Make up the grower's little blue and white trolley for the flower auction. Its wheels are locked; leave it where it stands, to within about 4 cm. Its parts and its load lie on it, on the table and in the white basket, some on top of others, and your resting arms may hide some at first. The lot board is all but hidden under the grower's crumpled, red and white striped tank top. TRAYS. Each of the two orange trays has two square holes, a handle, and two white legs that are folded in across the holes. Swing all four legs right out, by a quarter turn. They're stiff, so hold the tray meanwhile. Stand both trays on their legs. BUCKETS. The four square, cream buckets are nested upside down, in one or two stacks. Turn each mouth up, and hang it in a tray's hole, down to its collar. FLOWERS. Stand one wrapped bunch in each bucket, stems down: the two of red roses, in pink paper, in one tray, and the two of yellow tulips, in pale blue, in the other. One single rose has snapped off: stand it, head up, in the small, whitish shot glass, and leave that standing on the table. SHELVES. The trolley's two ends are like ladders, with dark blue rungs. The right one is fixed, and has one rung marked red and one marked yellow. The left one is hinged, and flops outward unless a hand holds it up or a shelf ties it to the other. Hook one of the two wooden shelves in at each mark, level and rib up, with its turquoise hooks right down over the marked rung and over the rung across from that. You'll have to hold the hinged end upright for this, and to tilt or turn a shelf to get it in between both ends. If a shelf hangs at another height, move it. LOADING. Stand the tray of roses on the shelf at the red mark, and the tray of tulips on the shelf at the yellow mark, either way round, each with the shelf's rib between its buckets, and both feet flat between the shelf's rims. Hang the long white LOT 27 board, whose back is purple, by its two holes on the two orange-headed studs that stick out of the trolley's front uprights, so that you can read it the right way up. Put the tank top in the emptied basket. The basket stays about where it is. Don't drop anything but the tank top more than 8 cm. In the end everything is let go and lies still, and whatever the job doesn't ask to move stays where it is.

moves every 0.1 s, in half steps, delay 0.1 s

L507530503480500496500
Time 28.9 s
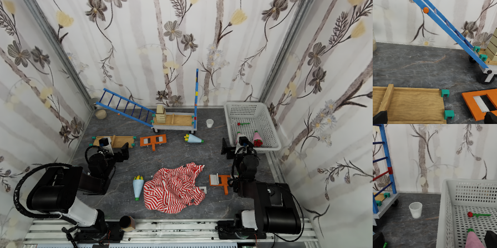C551 R558683374492503600600501508095 L410700375510519598599486492095

L517562507460498492500
L539562516444498488465
L556540527440498484465
L562516517438494487481
L559512499433490490500
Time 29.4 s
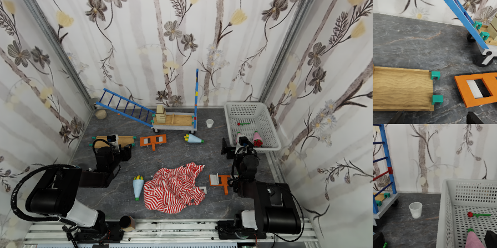C551 R558683374492503600600501508095 L418706378515541590598479493061

L553512466426488495500
L546508446424486501500
L553502444420482510500
L563500452417482518500
L573500454414480529500
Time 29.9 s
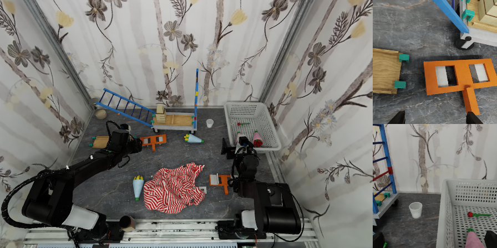C551 R558683374492503600600501508095 L434700378516571569597475503060

L571514445410480540500
L556532449426482538500
L541536463447484534500
L507548479469486524500
L488550497484488517500
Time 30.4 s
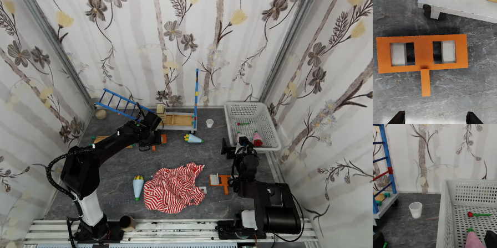C551 R558683374492503600600501508095 L456700379503592539599491512060

L477536497491492511500
L478520495494494510500
L478512495496494509500
L478510495496494509500
L478510495496494509500
L480510496496494509500
L478510495496494509500
L478510495496494509500
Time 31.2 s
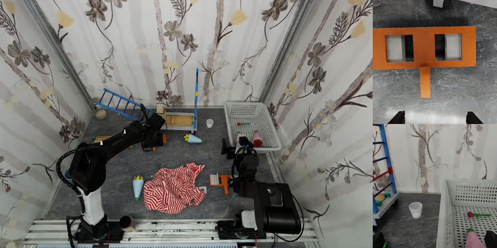C551 R558683374492503600600501508095 L456704379500594535599495514060

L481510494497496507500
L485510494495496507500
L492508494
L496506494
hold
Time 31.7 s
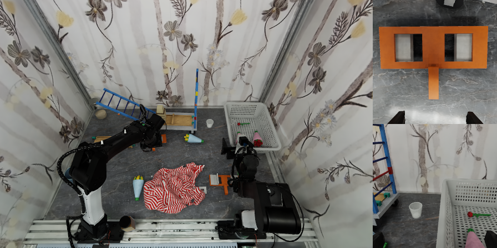C551 R558683374492503600600501508095 L454706378495594533599499517060

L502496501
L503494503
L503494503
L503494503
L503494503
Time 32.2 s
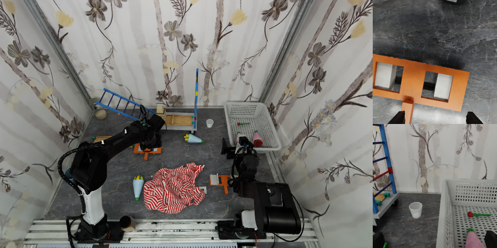C551 R558683374492503600600501508095 L454706378495595532599500517060

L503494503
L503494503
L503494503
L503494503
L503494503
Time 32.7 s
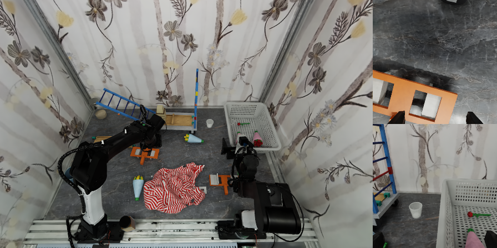C551 R558683374492503600600501508095 L454706378495595532599500517060

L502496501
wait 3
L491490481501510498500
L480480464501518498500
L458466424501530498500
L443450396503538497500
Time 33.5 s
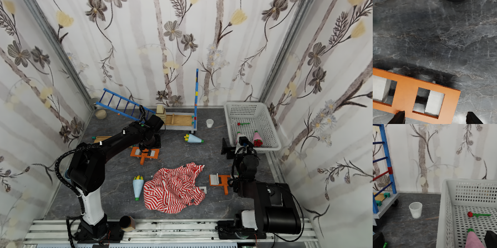C551 R558683374492503600600501508095 L452706375495595532599500514060

L443456392506542496500
L450472401509542495500
L471518445506532496500
L488556478503524499500
L501558498498516499500
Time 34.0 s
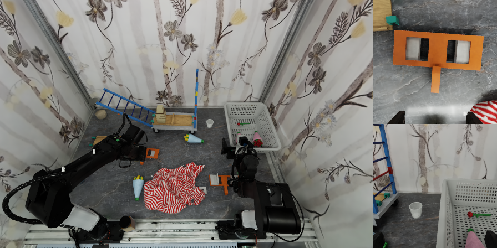C551 R558683374492503600600501508095 L439699356503594535600499495060

L506548502498510499500
L507528503499508497500
L506520500499506497500
L503518497
L502520494
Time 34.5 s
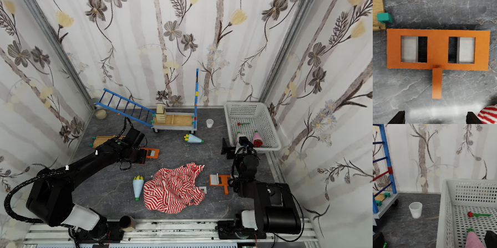C551 R558683374492503600600501508095 L439704357504594535600499491060

L502520494
L503520493
L502518494
L503510497
L502504501
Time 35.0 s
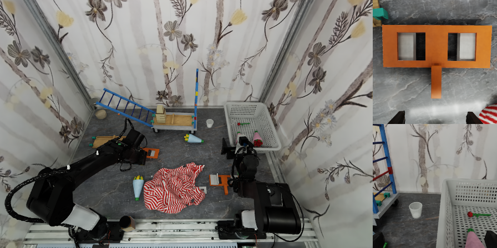C551 R558683374492503600600501508095 L439706356505594533599499490060

hold
hold
hold
L502512510503500499500
L507522525508500497500
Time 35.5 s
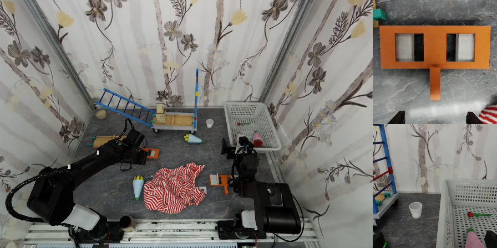C551 R558683374492503600600501508095 L439706356505594534599498489060

L506544533507500499500
L506558537505500498500
L505560535
L505554530503500499500
L505534519
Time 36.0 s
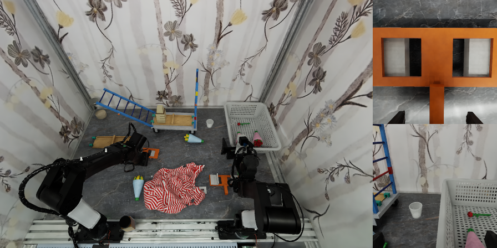C551 R558683374492503600600501508095 L439718360505594533599498490060

L505520513503500499500
L503508508
L501502507
hold
hold
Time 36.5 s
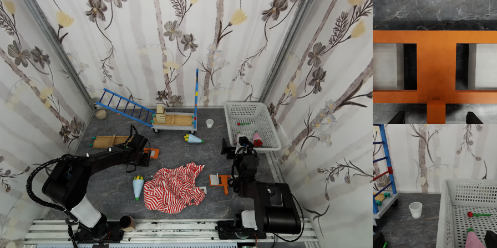C551 R558683374492503600600501508095 L440721361505594534599498490060

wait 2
R474490496505486487500
R446480490513472475500
R405466478524452452460 L500500500500500500460
R371450466537436437460 L500498500500500500460
R357440449551426428460 L500498500500500500465
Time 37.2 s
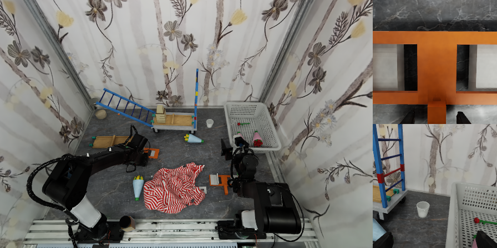C551 R551682374480501598597489520067 L440722362505594534599498490031

R354434435561424426474 L500500500500500500485
R362436421572426426483 L499500497499500502493
R366436410577428428495 L497500492497500503493
R382442403583434435500 L496484488495500502493
R393448404584438439500 L494468482490500502490
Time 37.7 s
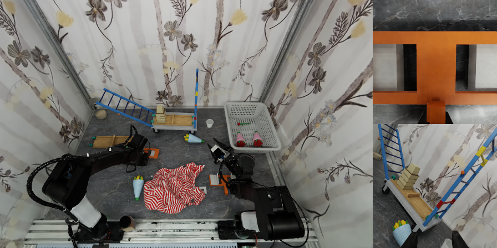C551 R526673363436490576565441547030 L440722362505594534599498490013

R402456433570454456500 L509432484492498494490
R408460462557466467500 L524400490494496482490
R427464494536480482500 L571378506500490452490
R447476513521492491500 L611372514500482426490
R472490516508498497500 L635380504492480410490
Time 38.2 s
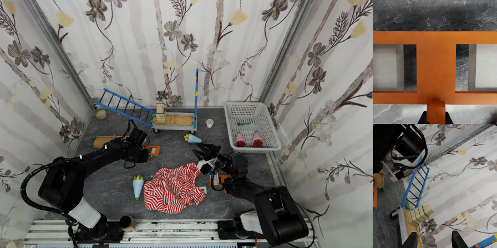C551 R507666352415484550536414535030 L444711361514594530599488491014

R485496511 L646384493482482404490
R496492509 L648370483474486401490
R496490509 L651350480473490398490
R497490507 L642332470468498400490
R497490507 L634322458464504403490
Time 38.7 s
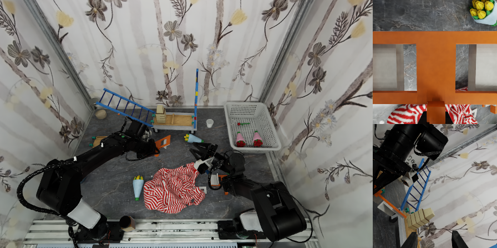C551 R505666353414485549535413534030 L465695361556580521580441510014

R497490507 L618310445460512408490
R499490508 L607304436459518411490
R500492506 L587310430459524420490
R498498504 L571318428462528430490
L548356442476524449490
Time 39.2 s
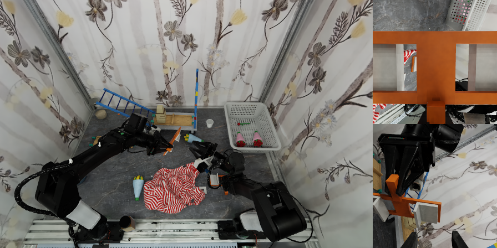C551 R505665354415484550536412533030 L482672355587549503546417530014

L530388458489516465490
L517416470498512478490
L512428477505510483490
L511434479508508486490
L510438480510508487490
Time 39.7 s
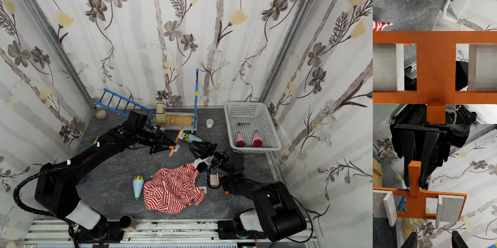C551 R504665354415484550536413533030 L486664351592538494537416539014

L510438480510508487490
L510438480510508487490
L507444483510508487490
L505462489508506490490
L502486496504502495490
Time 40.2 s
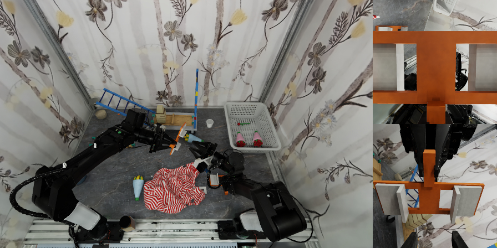C551 R504665354415484550536413533030 L486657349594533493534412535014

L502504501
L501510503
L501510503
L499512502
L499512502
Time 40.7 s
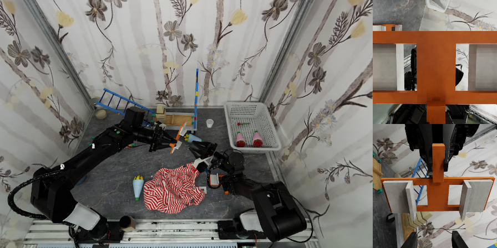C551 R504665354415484550536413533030 L487655349595531492532411533014

L499512502
L499512502
L499512502
L499512502
L499510502
L499508502
L499506502
L499506502
L499504502
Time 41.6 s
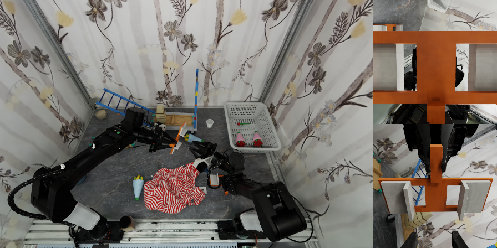C551 R504665354415484550536413533030 L487655349595531492532411533014

L501504503
hold
hold
hold
hold
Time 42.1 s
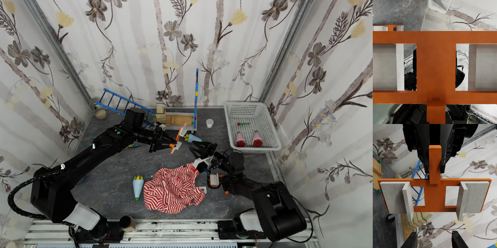C551 R504665354415484550536413533030 L487656349594532493532412533014

R491498507498502499500
R479496515
R460492523
R450492531496504498500
R454496533496506498500
R460498533496506498500
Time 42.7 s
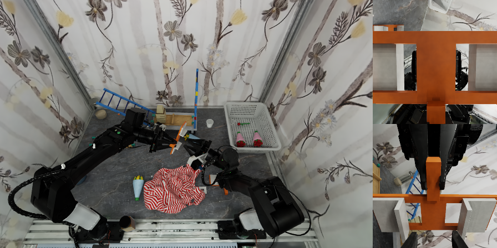C551 R497662356414484547535412533030 L487656349594532493533412534014

R471502529496506498513
R472502525496506498513
R477500519496506498507
R480498516
R488500512498504499500
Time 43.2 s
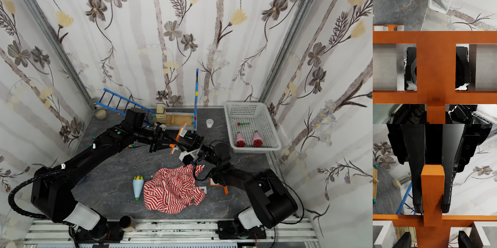C551 R490661360414484548534412533042 L487656349594532493533412534014

R496504509
R500506506498502499540
R501502503498502499540
R502498496500500500537 L506498492
R493492480504492502515 L523498466496514498490
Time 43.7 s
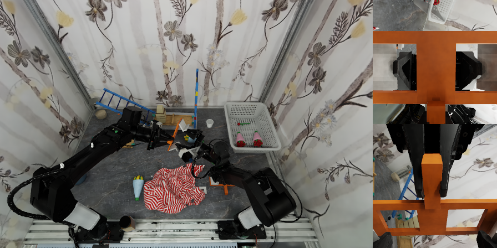C551 R491663363416486553535413533082 L484656354594533500532411534014

R499496471504490502509 L522494463495516496490
R505500467502488501500 L521490465498516495490
R511504468502490501500 L517488470498516495490
R517506468500492500500 L514490471498514495490
R513506473498494499500 L510488476498512495490
